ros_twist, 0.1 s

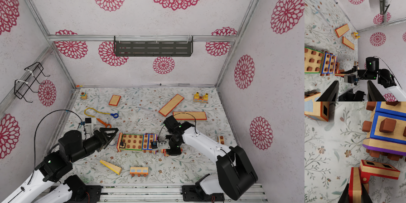R 188 -138 74, -3 27 -96, 99 11 0, 15. L 200 114 268, 66 -69 -32, 0 -42 91, 45. Camera -130 -65 890, 63 1 -77, 0 -100 -1

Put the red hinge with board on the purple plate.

right_twist: {linear: {x: 0.005, y: 0.014, z: -0.027}, angular: {x: 0.00, y: 0.00, z: 0.00}}
right_gripper: {position: 0.000}
left_twist: {linear: {x: 0.000, y: 0.000, z: 0.000}, angular: {x: 0.00, y: 0.00, z: 0.00}}
left_gripper: {position: 0.046}
